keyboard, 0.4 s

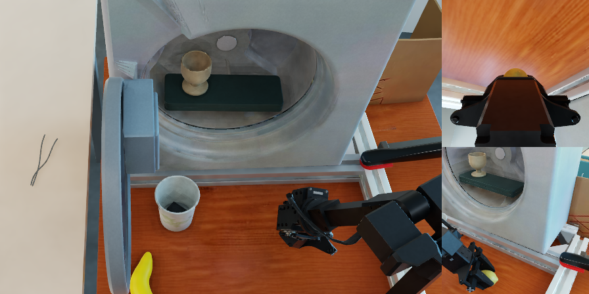R 223 790 417, 46 82 35, -60 -1 80, 29. Camera 842, 7 81 58, 100 -9 0

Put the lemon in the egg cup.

> a27 r37 w38 i8 q9 l3 x11
